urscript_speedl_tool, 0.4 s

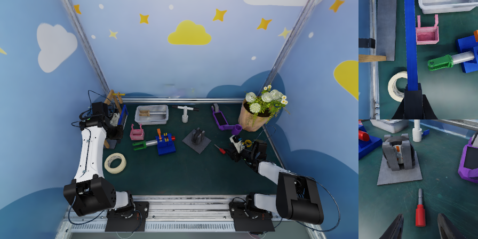R 296 780 449, -56 48 68, 77 -1 64, 44. L -316 637 441, -5 90 42, 100 3 4, 16. Camera 870, 0 76 65, 100 0 0

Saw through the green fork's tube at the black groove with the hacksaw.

speedl(in_tool([0.000, 0.000, 0.000, 0.00, 0.00, 0.00]), a=5) # right
rq_move(140) # right
speedl(in_tool([0.004, -0.042, -0.001, -0.02, 0.00, 0.01]), a=5) # left
rq_move(255) # left
